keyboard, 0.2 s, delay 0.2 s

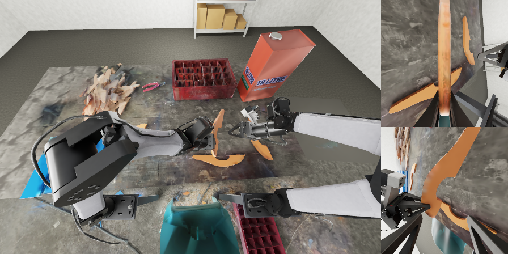R 224 524 241, -65 74 19, 76 63 16, 81. L 118 562 209, 64 74 22, 77 -61 -20, 14. Camera 683, 2 89 46, 100 -2 0

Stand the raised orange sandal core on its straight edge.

R> a3 f9 s10 i3 q7 l2 L> a20 f3 q2 j3 x14
